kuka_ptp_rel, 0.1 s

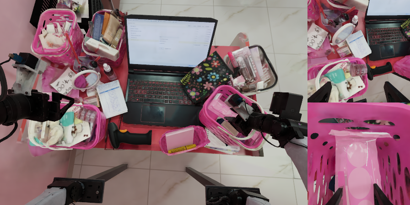R joints -10 83 53 -41 -30 -56, 314 -280 103, 37 44 -82, 78 -63 1, 44. L joints 1 80 99 -83 14 4, 291 275 304, 43 -23 -87, -15 -97 18, 84. Camera 170 -7 735, 28 3 -96, 4 -100 -2

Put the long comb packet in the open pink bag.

R: PTP_REL {A1 -1.19, A2 -0.73, A3 -0.62, A4 0.73, A5 -2.64, A6 -0.25}
R: GRIP(38.1)
L: PTP_REL {A1 -2.06, A2 0.74, A3 0.32, A4 0.91, A5 1.56, A6 -1.45}
L: GRIP(77.6)
